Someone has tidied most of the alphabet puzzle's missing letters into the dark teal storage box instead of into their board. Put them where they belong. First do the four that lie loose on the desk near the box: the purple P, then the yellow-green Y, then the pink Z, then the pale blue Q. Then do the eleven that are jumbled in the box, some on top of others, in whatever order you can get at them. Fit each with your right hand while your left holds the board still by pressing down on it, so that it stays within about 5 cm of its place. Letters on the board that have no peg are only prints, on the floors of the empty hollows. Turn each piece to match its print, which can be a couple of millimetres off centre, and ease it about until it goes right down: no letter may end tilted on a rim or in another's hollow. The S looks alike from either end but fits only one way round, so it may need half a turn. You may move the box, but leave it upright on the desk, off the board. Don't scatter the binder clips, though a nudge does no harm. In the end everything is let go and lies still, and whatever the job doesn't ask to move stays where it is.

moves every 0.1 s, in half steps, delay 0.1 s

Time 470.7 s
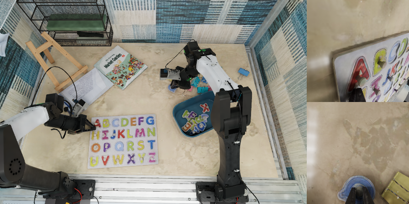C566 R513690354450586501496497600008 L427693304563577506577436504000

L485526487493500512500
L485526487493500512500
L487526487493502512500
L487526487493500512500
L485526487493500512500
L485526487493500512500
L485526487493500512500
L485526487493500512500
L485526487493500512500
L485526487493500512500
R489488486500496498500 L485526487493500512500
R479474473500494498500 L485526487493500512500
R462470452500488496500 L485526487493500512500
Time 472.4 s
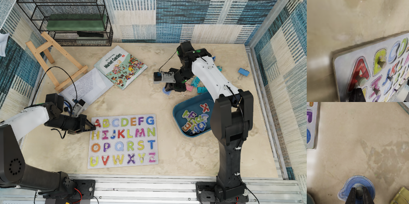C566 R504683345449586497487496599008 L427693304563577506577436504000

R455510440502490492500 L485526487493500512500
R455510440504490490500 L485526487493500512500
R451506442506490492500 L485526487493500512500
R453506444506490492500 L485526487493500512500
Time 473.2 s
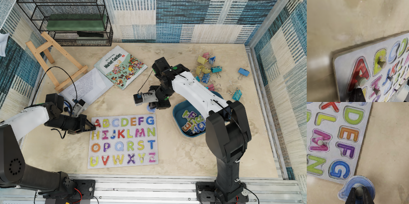C566 R486682322453588488469497595008 L427693304563577506577436504000

R453510442508492492500 L485526487493500512500
R455510444508492492500 L485526487493500512500
R453508444508490492500 L485526487493500512500
R451510442508490492500 L485526487493500512500
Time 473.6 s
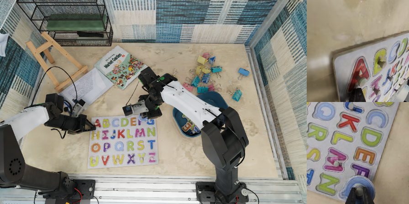C566 R477683311456589485461497592008 L427693304563577506577436504000

R456510446506492492500 L485526487493500512500
R455512442506492492500 L485526487493500512500
R453510442508492492500 L487526487493500512500
R456510446508494492500 L485526487493500512500
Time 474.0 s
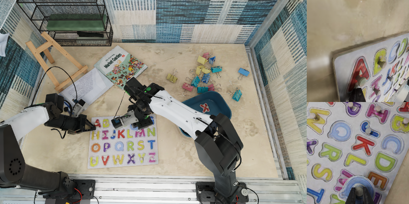C566 R469683300459589482454497588008 L427693304563577506577436504000

R453514444508492492500 L485526487493500512500
R452516448508492494500 L485526487493500512500
R452516456508494494500 L485526487493500512500
R463518476508498496500 L487526487493502512500
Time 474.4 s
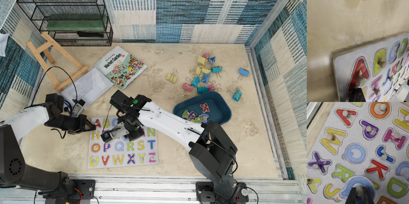C566 R461682289462590479446497584008 L427693304563577506577436504000

R471534487508500494500 L485526487493500512500
R482550493506500492500 L485526487493500512500
R482558493506500492500 L485526487493500512500
R484558491506500492500 L485526487493500512500
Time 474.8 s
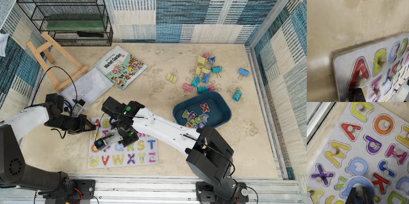C566 R457682284462590480444495582008 L427693304563577506577436504000

R486556491504500492500 L487526487493500512500
R490554492504500492500 L485526487493500512500
R494556494504502492500 L485526487493500512500
R496552496504502490500 L485526487493500512500
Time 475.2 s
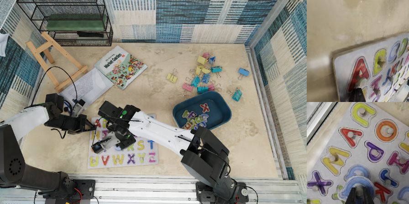C566 R454685282462590480442494581008 L427693304563577506577436504000

R500554496504502490500 L485526487493500512500
R502556500502502490500 L485526487493500512500
R504554502502504492500 L485526487493500512500
R506552502502504492500 L487526487493500512500
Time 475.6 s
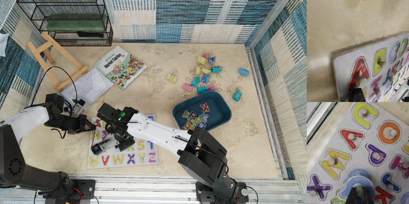C566 R453687282463591480441494581008 L427693304563577506577436504000

R506548502502504490500 L487526487493500512500
R506542502502504492500 L485526487493500512500
R506540502502504492500 L485526487493500512500
R506540502502502492500 L485526487493500512500
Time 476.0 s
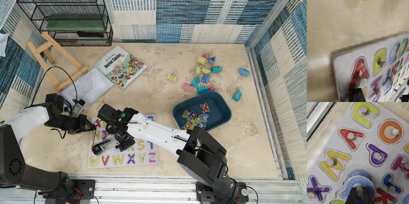C566 R453688282463591480442494581008 L427693304563577506577436504000

R506540502502502490500 L485526487493500512500
R506536502502502492500 L485526487493500512500
R506526500502502494500 L487526487493500512500
R502510500 L487526487493502512500
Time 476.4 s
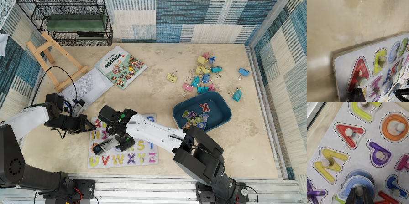C566 R454693282465592480442496581008 L427693304563577506577436504000

L485526487493500512500
R496496500 L485526487493500512500
R498496500 L485526487493500512500
R498496500 L485526487493500512500
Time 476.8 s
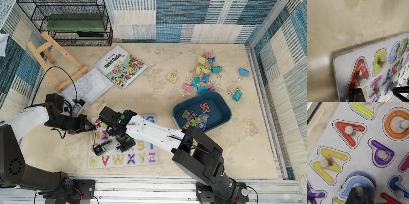C566 R454694282466592481442495582008 L427693304563577506577436504000

R498496500 L485526487493500512500
R498496500 L485526487493500512500
R500496500 L487526487493500512500
L485526487493500512500
L485526487493500512500
L485526487493500512500
R498496502500498502500 L485526487493500512500
R496496504500496504500 L487526487493500512500
R498496504 L485526487493500512500
R496496504 L485526487493500512500
R496496502 L485526487493500512500
R496496502 L487526487493500512500
R496496502 L487526487493500512500
R496496502 L485526487493500512500
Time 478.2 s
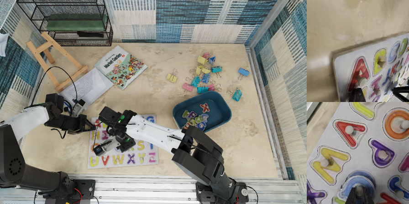C566 R454694282466592481442495581008 L427693304563577506577436504000

R496496500 L485526487493500512500
R496498500 L485526487493500512500
L487526487493500512500
L485526487493500512500
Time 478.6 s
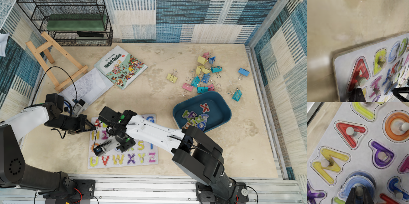C566 R453693282465592481441494580008 L427693304563577506577436504000

L485526487493500512500
L485526487493500512500
L485526487493502512500
L485526487493500512500
R502504502 L487526487495500512500
R502506506 L485526487493500512500
R502508506 L485526487493500512500
R504510504 L485526487493500512500
R504514504 L485526487493500512500
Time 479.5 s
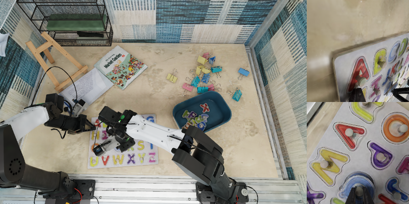C566 R453693282464591481441494580008 L427693304564577506577436504000

R504518502 L485526487493500512500
R506518502 L485526487493500512500
R508518500 L487526487493500512500
R510518500 L485526487493500512500
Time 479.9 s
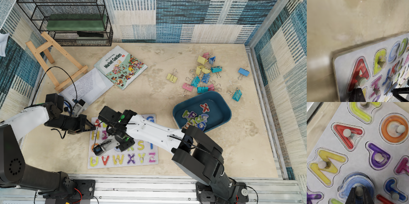C566 R452693282464591481441493580008 L427693304564577506577436504000

R510518498 L485526487493500512500
R510518498 L485526487493500512500
R510518498496502496500 L485526487493500512500
R512516497496502496500 L485526487493500512500
R510512498 L485526487493500512500
R506506498 L485526487493500512500
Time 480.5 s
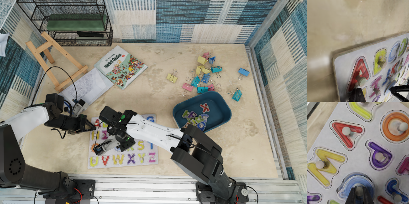C566 R453695283464591481441494580008 L427693304564577506577436504000

R502504498 L487526487493502512500
R502504498 L485526487493500512500
R502504498 L485526487493500512500
R502504498 L485526487493500512500
R502504498 L485526487493500512500
R504504498 L485526487493500512500
R502504498 L485526487493502512500
R504504498 L487526487493502512500
R504504498 L485526487493500512500
R504502498 L485526487495500512500
R500504494 L485526487493500512500
R498506490 L485526487493500512500
R498506490 L485526487493500512500
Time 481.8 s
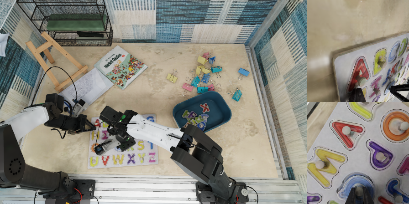C566 R453695282463591480441494581008 L427693304564577506577436504000

R498504494498500500500 L485526487493500512500
R498504494 L487526487493500512500
R498504494 L485526487493500512500
R498504494 L485526487493500512500
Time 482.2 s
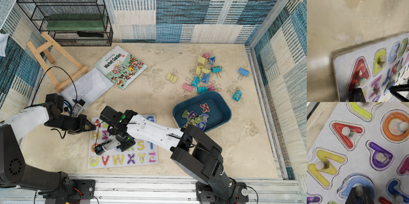C566 R453695282463591480442494581008 L427693304564577506577436504000

R498504494 L485526487493500512500
R498504496 L487526487493500512500
R498504496 L485526487493500512500
R498504496 L485526487493500512500
L485526487493500512500
L485526487493500512500
L485526487493500512500
L485526487493500512500
L487526487493500512500
L487526487493500512500
L485526487493500512500
L485526487493500512500
L485526487493500512500
R500502500498498502500 L485526487493500512500
R500504498494496504500 L485526487493500512500
R500504498492496508500 L485526487493500512500
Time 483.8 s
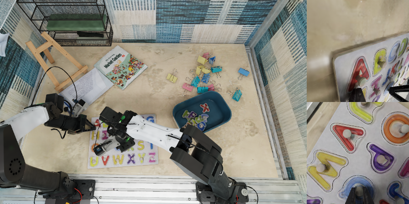C566 R452695282463590479442494581008 L427693304564577506577436504000

R500506500490496508500 L485526487493500512500
R500506500490496510500 L487526487493500512500
R502506500492496510500 L487526487493500512500
R502508502492498508500 L485526487493500512500
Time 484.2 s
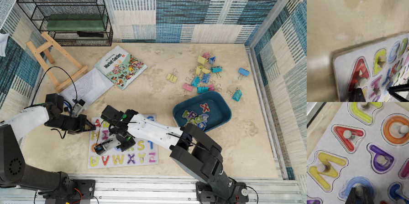C566 R452695282460588476442496581008 L427693304564577506577436504000

R504508502494498506500 L485526487493500512500
R504506502 L485526487493500512500
R502506502 L485526487493500512500
R502506502 L485526487493500512500
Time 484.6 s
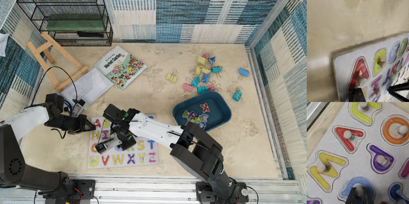C566 R452695282458587473442497581008 L427693304564577506577436504000

R502506502 L487526487493502512500
R502506502 L485526487493500512500
R502506502 L485526487493500512500
R502506502 L485526487493500512500
R502506502 L487526487493500512500
R502504502 L485526487493500512500
R502506502 L485526487493500512500
R502506502 L485526487493500512500
R502504502 L485526487493500512500
R502506502 L485526487493502512500
R502506502 L485526487493500512500
R502506502 L485526487493500512500
R502502502500500500521 L485526487493500512500
R502496500500500500521 L485526487493500512500
R500490502500500500514 L485526487493500512500
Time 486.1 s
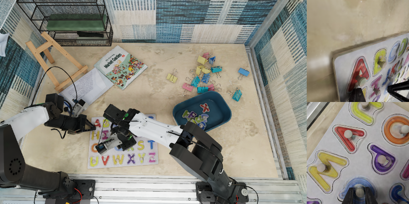C566 R452696281458586472441497581021 L427693304564577506577436504000

R502490506 L485526487493500512500
R502478506 L485526487493500512500
R502468506 L487526487493500512500
R502448506 L485526487493500512500
R502428506 L485526487493500512500
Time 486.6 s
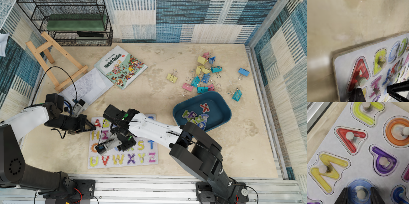C566 R452696281459587471441498581028 L427693304564577506577436504000

R498432510 L485526487493500512500
R493438514506502508500 L487526487493502512500
R493446514506502508500 L485526487493502512500
R491448514506502510500 L485526487493500512500
